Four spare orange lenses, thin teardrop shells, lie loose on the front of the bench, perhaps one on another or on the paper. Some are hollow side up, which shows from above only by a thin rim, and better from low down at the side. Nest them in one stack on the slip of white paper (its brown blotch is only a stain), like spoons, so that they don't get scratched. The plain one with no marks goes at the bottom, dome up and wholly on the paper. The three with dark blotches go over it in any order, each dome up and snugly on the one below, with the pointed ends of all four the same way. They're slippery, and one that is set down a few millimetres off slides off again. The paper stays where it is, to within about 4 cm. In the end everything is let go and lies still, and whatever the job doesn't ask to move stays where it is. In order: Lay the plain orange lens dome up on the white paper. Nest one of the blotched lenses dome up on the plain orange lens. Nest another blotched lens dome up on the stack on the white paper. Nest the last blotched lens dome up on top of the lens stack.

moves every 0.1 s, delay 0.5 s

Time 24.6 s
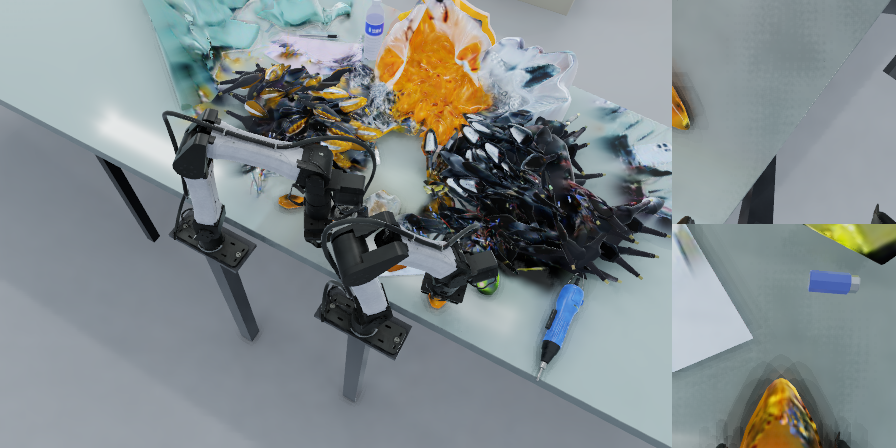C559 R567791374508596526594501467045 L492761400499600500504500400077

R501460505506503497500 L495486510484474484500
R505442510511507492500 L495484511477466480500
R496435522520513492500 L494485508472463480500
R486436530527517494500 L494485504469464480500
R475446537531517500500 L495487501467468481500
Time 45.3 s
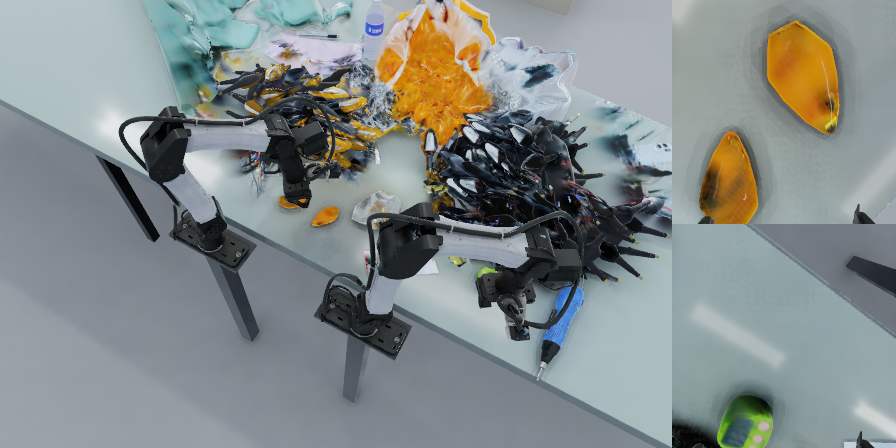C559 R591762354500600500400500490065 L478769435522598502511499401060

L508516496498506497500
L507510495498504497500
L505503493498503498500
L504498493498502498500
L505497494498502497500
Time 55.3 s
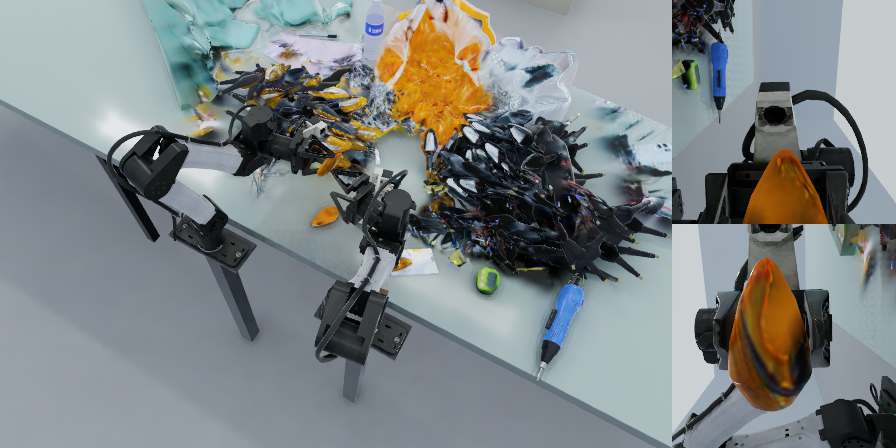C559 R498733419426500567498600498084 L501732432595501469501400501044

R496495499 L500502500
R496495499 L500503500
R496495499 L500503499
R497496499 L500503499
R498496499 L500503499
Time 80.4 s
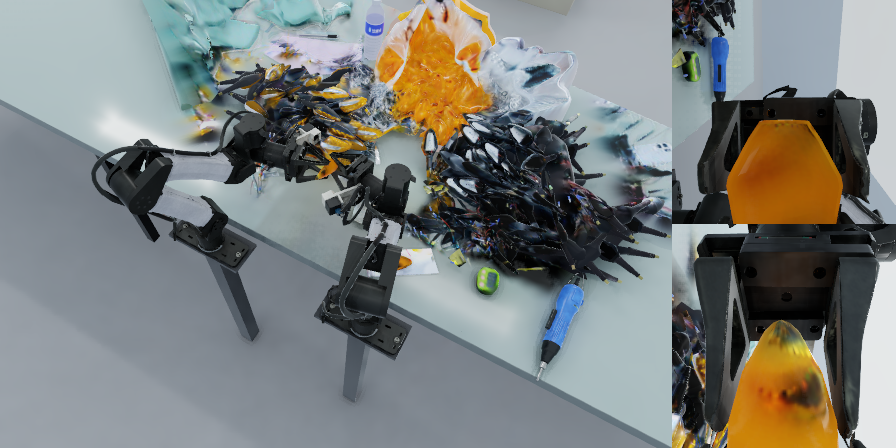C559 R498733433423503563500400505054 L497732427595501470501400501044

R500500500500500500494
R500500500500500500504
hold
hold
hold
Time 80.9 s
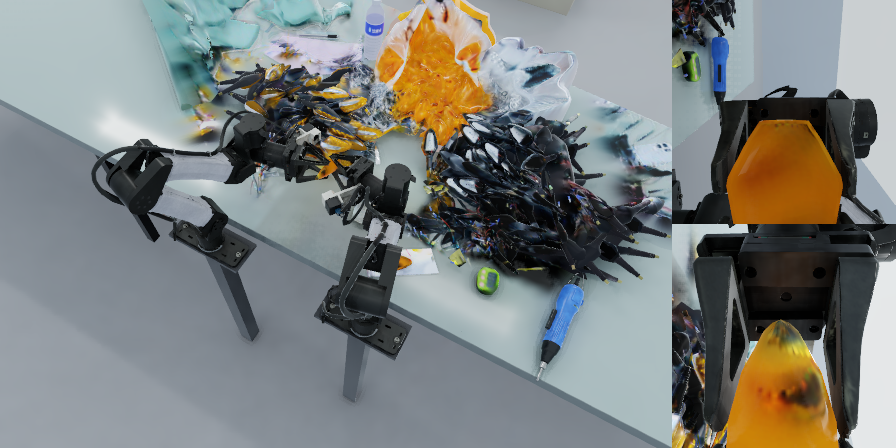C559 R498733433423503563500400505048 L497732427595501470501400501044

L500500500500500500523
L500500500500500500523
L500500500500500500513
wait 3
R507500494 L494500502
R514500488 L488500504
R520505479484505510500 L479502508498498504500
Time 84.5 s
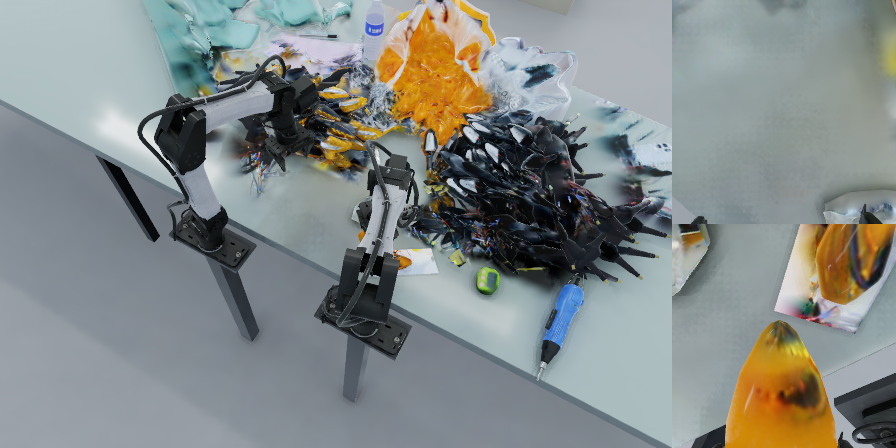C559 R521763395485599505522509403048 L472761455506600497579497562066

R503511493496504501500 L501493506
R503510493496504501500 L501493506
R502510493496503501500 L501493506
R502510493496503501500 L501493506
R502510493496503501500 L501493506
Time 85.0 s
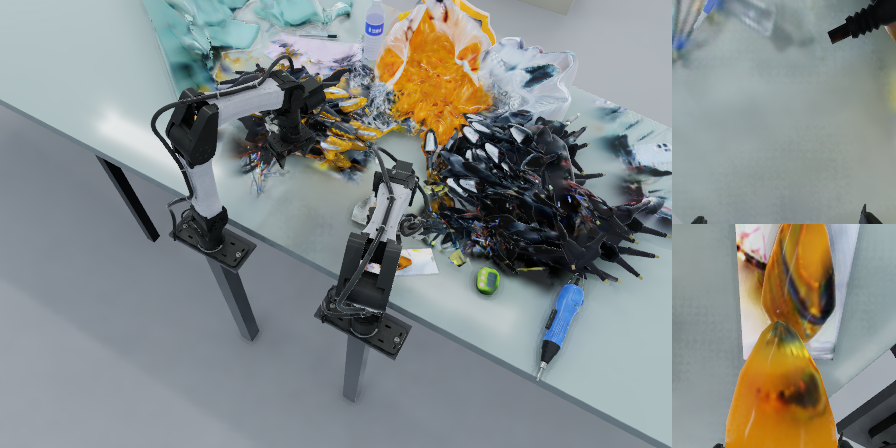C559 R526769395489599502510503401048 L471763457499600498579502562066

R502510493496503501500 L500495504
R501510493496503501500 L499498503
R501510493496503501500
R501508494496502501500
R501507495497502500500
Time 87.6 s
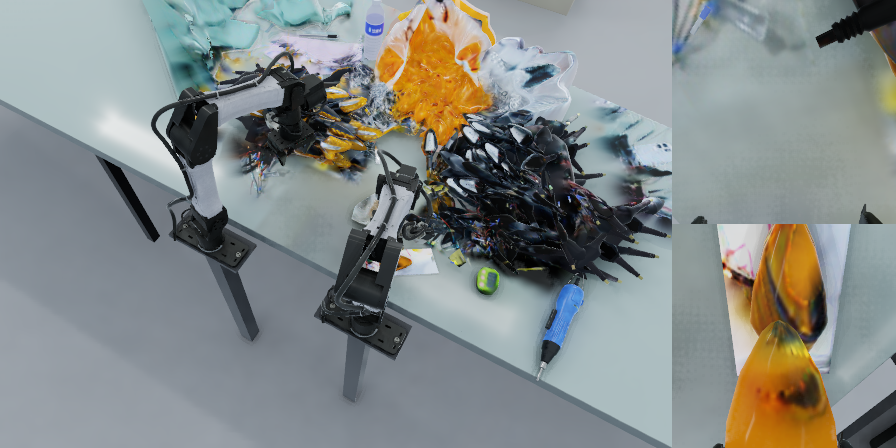C559 R529773394489599501505502400048 L471761459499600500579500562066

R503515496498498502500
R502512496
R500508496
R499506496
R499504496
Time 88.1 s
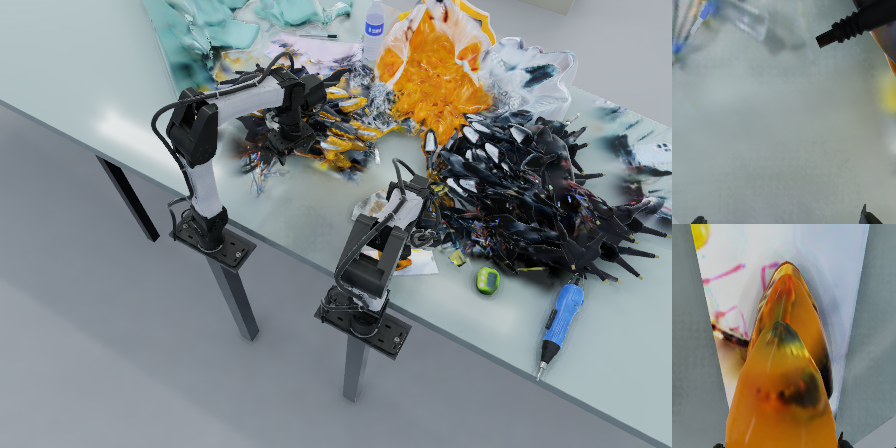C559 R534781394489599501505501400048 L471761459499600500579500562066

R499504496
R499504497
R499504497
R499504497
R499504497
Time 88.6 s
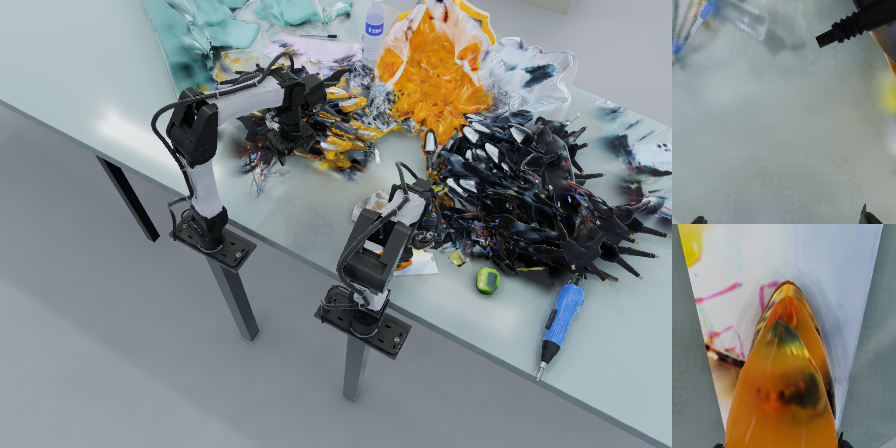C559 R535783394488599500506501400048 L471761459499600500579500562066

R499504497
R499503497
R499502498
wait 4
R499503500
R499506500
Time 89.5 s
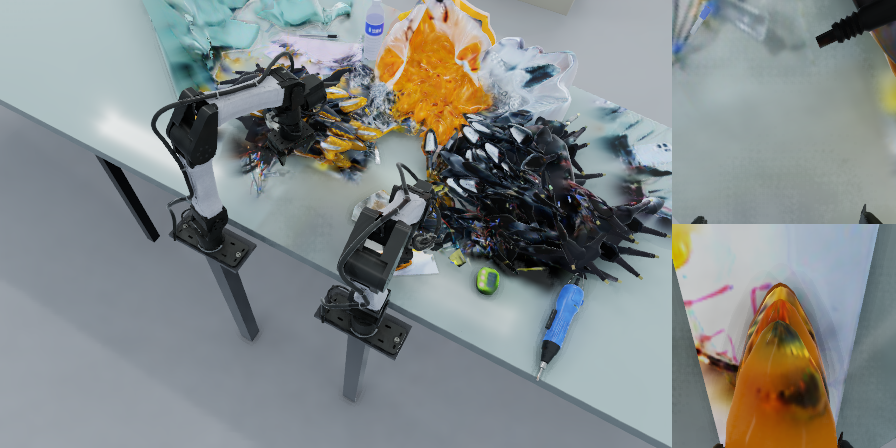C559 R535784393487599499506500400048 L471761459499600500579500562066

R499505500
R498503499
R499501500
hold
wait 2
R499499501
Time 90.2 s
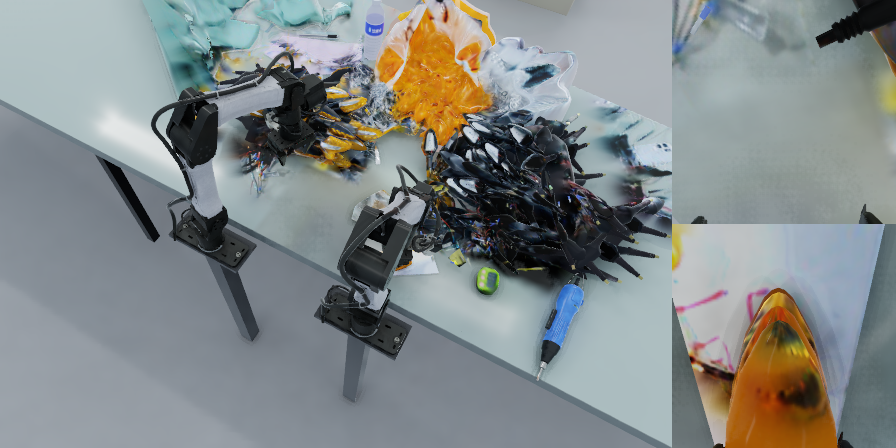C559 R535786393487599499506500400048 L471761459499600500579500562066

R499498502
R500498502
R500499502
R500498502
R500498502
R500498502
R500498502
R500498502
R500498502
R500498502
R500498502
R500498502
R501498503
R501498503
R501498503
R501498503
R501498503
R501498503
R501498503
R501499502
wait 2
R500499500500500500530
R500499500500500500530
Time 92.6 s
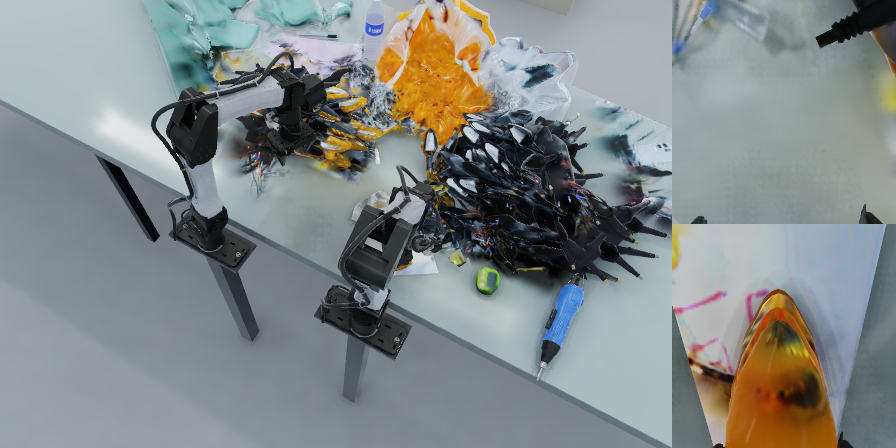C559 R535786394487599499506500400048 L471761459499600500579500562066

R500499501500500500516
hold
hold
hold
R501495502
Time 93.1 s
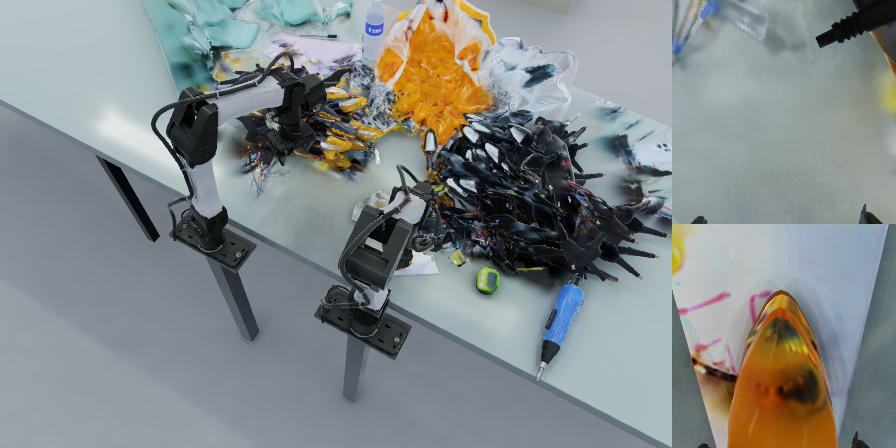C559 R535785394487599499506500400077 L471761459499600500579500562066

R502490503
R501480503
R501474502
R500470502502500497500
R500469502503500495500
R498472501503500492500
R497475499502500489500
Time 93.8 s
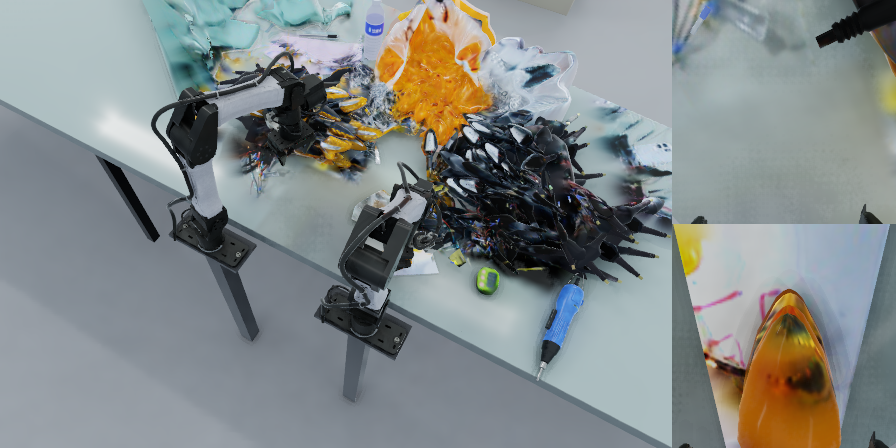C559 R535782394487599498506499400077 L471761459499600500579500562066

R496480497501501488500
R498483496501502489500
R501489497500503492500
R503494498500503495500
R503497498500502496500
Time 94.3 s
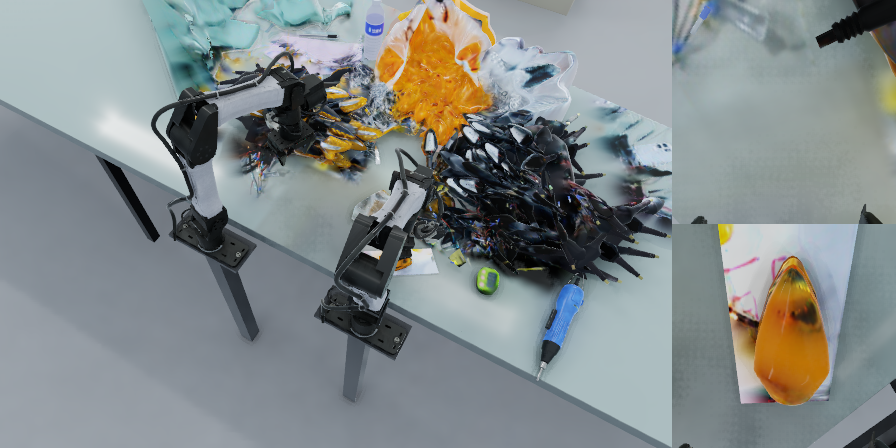C559 R533771395491600499508500400077 L471761459499600500579500562066

R502497498500501497500
R502497498
R502497498
R502498498
R502498498
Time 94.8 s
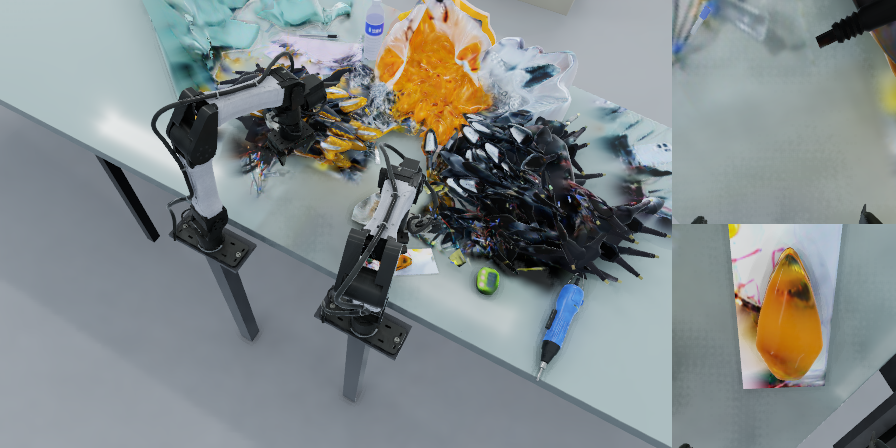C559 R532767395498600500506500400077 L471761459499600500579500562066

R502498498
R502498498
R502498498
R501498498
R501498499
R500499499
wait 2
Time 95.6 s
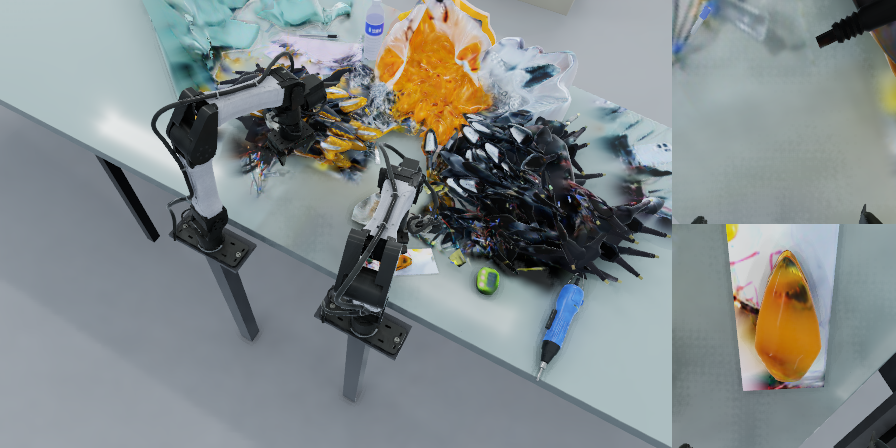C559 R533767394499600500505500400077 L471761459499600500579500562066

hold
hold
hold
hold
hold
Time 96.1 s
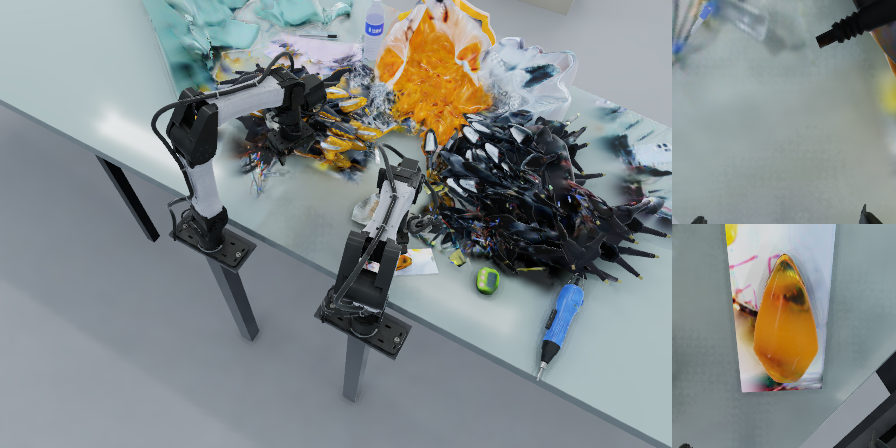C559 R533767394500600500505500400077 L471761459499600500579500562066

hold
hold
hold
hold
hold
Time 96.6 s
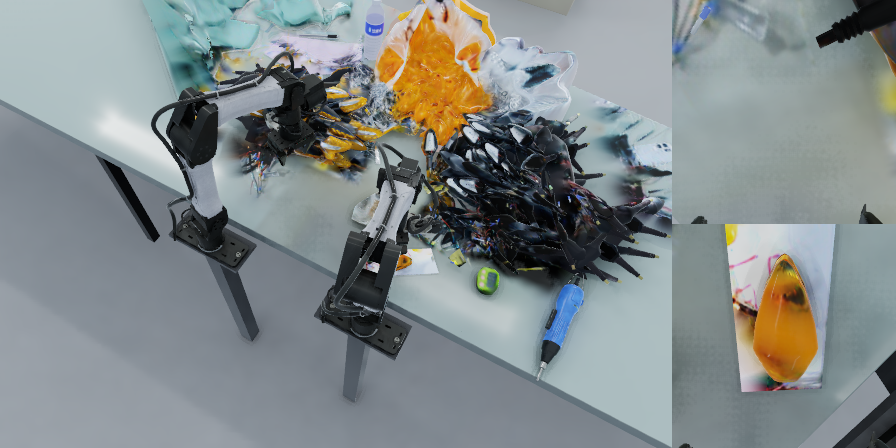C559 R533767394500600500505500400077 L471761459499600500579500562066

done
